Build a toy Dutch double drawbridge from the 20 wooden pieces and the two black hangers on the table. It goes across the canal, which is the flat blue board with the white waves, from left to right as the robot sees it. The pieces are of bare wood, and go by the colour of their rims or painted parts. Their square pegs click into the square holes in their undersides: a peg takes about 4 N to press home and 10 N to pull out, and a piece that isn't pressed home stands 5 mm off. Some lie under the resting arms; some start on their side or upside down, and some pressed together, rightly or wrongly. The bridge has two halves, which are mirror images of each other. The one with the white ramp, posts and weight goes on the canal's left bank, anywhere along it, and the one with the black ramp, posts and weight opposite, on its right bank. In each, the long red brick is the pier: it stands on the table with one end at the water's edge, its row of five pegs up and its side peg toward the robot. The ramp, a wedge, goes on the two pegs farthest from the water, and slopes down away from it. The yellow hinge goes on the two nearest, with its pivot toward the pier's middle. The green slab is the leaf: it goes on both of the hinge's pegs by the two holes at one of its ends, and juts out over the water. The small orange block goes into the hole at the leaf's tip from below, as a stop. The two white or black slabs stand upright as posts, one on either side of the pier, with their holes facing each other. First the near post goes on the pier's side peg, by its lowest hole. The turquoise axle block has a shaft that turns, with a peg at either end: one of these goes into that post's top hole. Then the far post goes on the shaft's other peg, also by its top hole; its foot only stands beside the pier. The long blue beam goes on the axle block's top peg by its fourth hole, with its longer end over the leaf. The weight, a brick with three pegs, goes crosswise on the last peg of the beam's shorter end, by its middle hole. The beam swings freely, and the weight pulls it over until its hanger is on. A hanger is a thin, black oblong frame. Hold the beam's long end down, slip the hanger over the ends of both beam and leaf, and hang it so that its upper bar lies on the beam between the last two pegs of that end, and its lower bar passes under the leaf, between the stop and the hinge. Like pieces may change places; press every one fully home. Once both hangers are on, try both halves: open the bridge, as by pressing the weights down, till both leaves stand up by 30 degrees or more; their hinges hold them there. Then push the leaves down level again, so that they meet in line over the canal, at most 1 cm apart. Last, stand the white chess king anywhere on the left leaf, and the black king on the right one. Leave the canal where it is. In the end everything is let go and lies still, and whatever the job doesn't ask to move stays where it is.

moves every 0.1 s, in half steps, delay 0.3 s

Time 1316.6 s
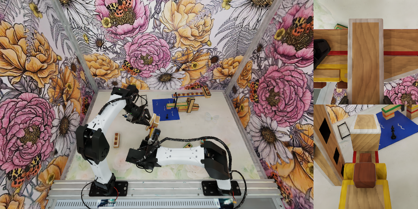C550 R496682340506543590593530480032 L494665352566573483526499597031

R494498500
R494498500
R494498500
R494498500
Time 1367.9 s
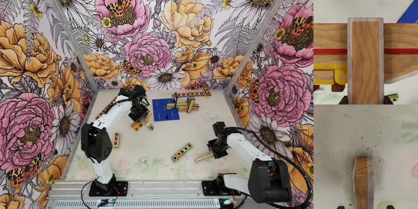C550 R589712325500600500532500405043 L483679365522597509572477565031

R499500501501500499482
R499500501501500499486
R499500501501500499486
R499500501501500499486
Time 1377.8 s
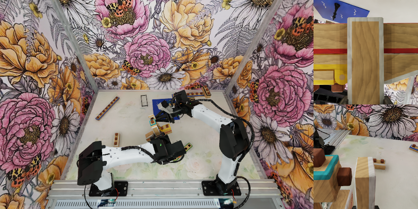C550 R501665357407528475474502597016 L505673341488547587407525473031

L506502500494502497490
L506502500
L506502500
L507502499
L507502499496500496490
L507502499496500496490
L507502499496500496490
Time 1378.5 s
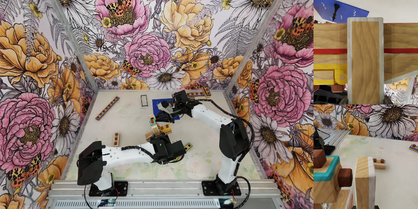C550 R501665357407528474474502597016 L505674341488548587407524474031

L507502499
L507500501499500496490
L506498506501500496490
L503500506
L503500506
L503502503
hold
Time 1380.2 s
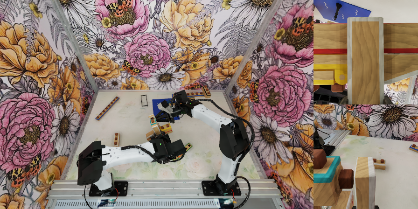C550 R501665357407528475474502597016 L505673342488548587407525474031

L496504507
L496504507
L496504504
L496504504
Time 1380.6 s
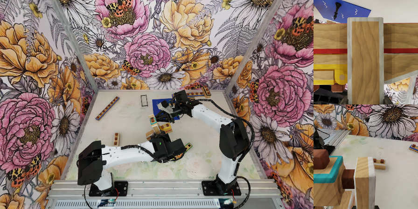C550 R501664357407528475474502597016 L505673343488548587407524474031

L494504503
L494504503
L494504503
L494504503
L494504503
L494504503
L494504503
L496502501
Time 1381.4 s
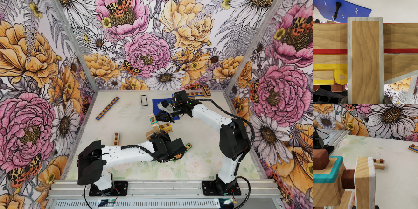C550 R501664357407528475474502597016 L505673343488548587406524474031

hold
hold
hold
hold
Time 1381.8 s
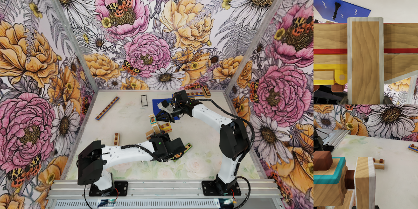C550 R501664358407528475475501597016 L505673344488548587406524474031

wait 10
L499500504
R500500500 L499500510
R497494486497494503490 L493500516503496500490
R496490470493490504490 L489498523503494500490
R496484459490484507490 L486496525504492501490
R496478448486480511490 L482496530504490501490
R496474442484478513490 L480498531508488503490
R495472438483476514490 L477498534514486506490
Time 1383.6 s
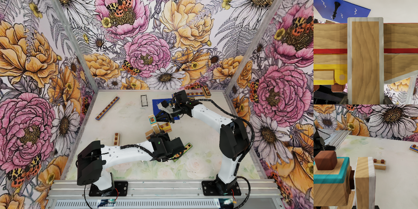C550 R501664357407528474474502596016 L505673344488548587407525474031

R496472439484476513490 L476498530511494506490
R496474442484478513490 L474496523506500506490
R496472442484478513490 L480492520497498503490
R496472442484478513490 L484488518490490499490
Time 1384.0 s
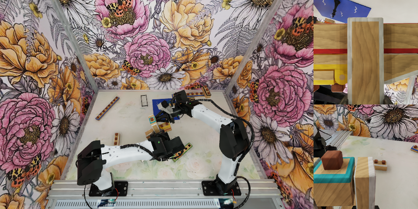C550 R501664356407527474473502596016 L504673345488546588407526474031

R499472442484478513490 L487490524494482503490
R499472442484478513490 L487494530500476503490
R497476443484478513490 L483498531508482506490
R497476443486478514490 L479500530511490506490
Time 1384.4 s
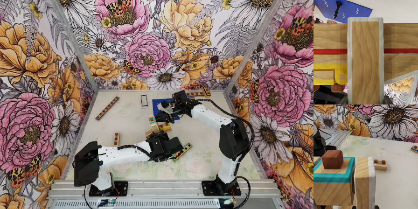C550 R500664356407527473473502596016 L504673344490550586407526475031

R499480459490484510490 L483500525510496507490
R499484470493488507490 L487500521507496504490
R499486479496492507490 L490498518506496506490
R499488482496492507490 L490498516504496504490
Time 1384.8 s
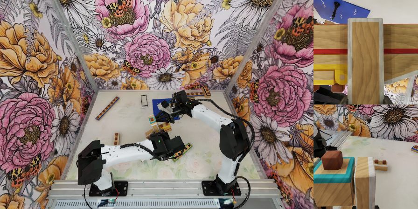C550 R501664356408527473473503596016 L504673344488549586407526473031

R500490489497494506490 L491498514504496504490
R501492493497496503490 L493498513504498504490
R501494499499498501490 L496498510503498506490
R501496504500500500490 L497498508
R503498508500502500490 L499498507503500506490
R501498510501504499490 L500498506
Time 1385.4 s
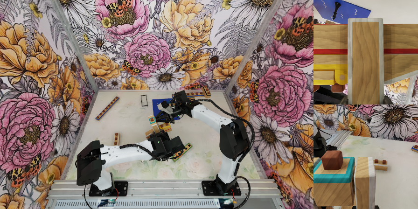C550 R501664356408527473473502596016 L505673344489549587407526473031

R500498508 L500498506
R500498508 L499498507
R500498508 L499498507
R500498508 L499498507
R500498508 L499498507
R499498507 L499498507
R499498507 L500498506
R499498507 L500498506
R499498507 L500498506
R499498507 L500498506
R499498507 L500498506
R500500506 L500500506
R500500506 L500500506
R500500506 L500500503
R501500504
hold
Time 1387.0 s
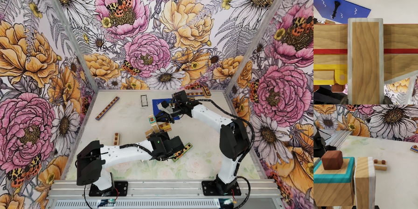C550 R501664356407527474473502596016 L504673345488548587407526473031

hold
R501502504
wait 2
R501502504
R500502503
R500504503
R501504501
R501504501
R501504501
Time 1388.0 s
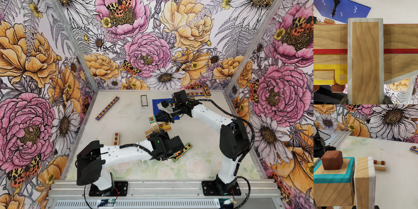C550 R500664357407527474473501596016 L504673345488547587407525473031

R501504501
R501504501
R501504501499500499526
R501506501499500499526
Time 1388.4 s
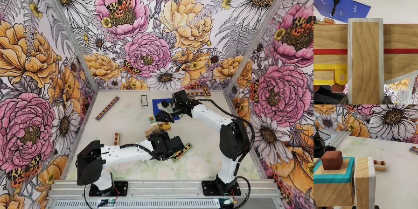C550 R500664357407527474473501596016 L504673345487547587407525473031

R501504501499500499520
R501506499 L504496499500500492490
R501504499 L506494500501498490490
R501504499 L506494500501498490490
R517500503 L506494500501498490490
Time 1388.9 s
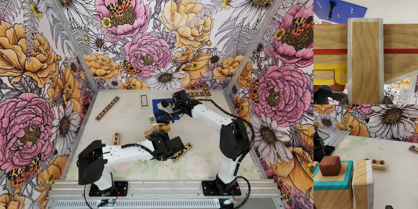C550 R500664357407528475474501597040 L504674345486547587406520474031

R531496509 L506494500501498490490
R531494509 L506494500501498490490
R530494501 L504494501501498490490
R524498493497492503500 L504494501500498492490
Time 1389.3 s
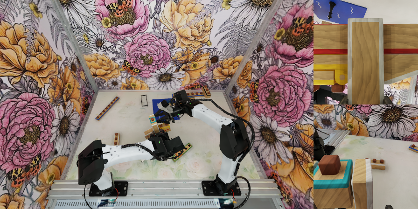C550 R502663358407529476475502597040 L504674345486547587406520474031

R521498490497492503500 L504494501500500492490
R520496492497492506500 L506494500500500492490
R518500490496492507500 L506494500500500492490
R517500489494492506500 L506494500501500493490
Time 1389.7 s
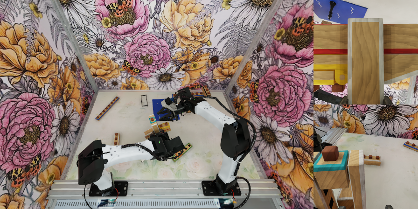C550 R507661360407530478477500597040 L504674345486547587406521473031

R517496492496492507500 L506494500501500493490
R514496492496492507500 L506494500501500493490
R509500492494492508500 L504494501501500493490
R503506489493492507500 L504494501500500492490
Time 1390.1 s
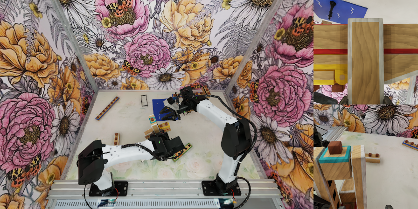C550 R510660361407531478477500597040 L504674345486547587406521473031

R499506490493492507500 L503494500500500494490
R499506490493492507500 L503496500
R497506492493492507500 L503496500
R497506492493492507500 L503494500
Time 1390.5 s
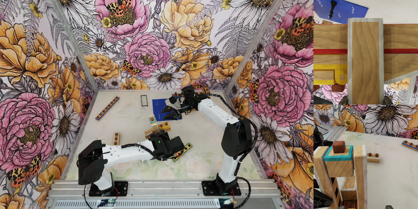C550 R511660361408531478476499597040 L504674345486547587406522473031

R497508494493494507500 L503494500
R497510494493494507500 L503494500
R497510494491494508500 L503494500
R497510494493494507500 L503496500
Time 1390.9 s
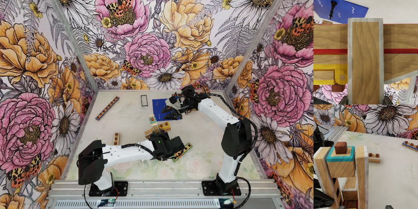C550 R511659360408531478476498597040 L504674345486547587406522473031

R497510494493494507500 L503494500
R497510494493494507500 L503496500
R497510494493494507500 L503496500
R497512494493494507500 L501496499
R497512494491494506500 L503496500
R497516497493496504500 L503496500
R499518499493496501500 L501496499
R499518499493498501500 L501496499
